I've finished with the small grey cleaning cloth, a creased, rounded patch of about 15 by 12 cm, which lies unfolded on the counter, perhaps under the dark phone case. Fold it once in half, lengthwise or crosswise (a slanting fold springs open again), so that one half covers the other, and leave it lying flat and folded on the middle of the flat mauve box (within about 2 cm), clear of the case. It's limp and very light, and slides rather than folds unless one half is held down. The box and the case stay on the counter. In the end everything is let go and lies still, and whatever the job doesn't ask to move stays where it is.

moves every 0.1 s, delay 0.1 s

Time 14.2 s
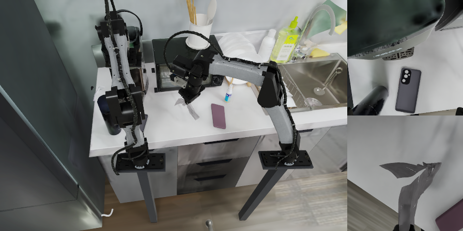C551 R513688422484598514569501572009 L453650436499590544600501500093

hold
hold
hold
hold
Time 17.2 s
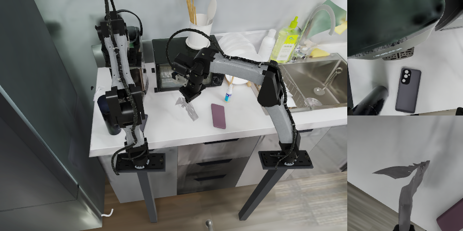C551 R515689425484598512574504567009 L453650436499590544600501500093

R536498505488524501500
R535493503490524505500
R533490502492524510500
R527488504494524514500
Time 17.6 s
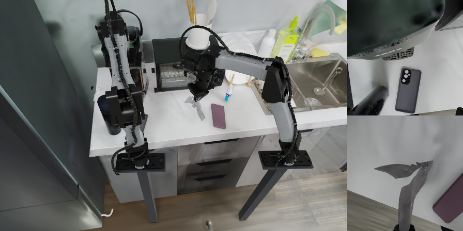C551 R526691428487599504587509548009 L453650436499590544600501500093

R523489507496524517500
R520491509497524518500
R517493509497523517500
R513493509498520516500
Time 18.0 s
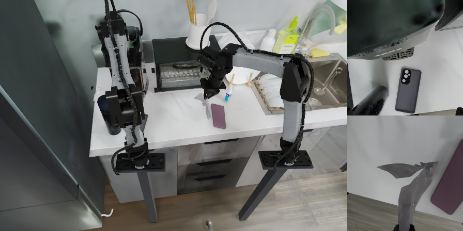C551 R536690431475597504594523526009 L453650436499590544600501500093

R510493507498517514500
R508494505498514512500
R507494504498512511500
R507494503499510509500
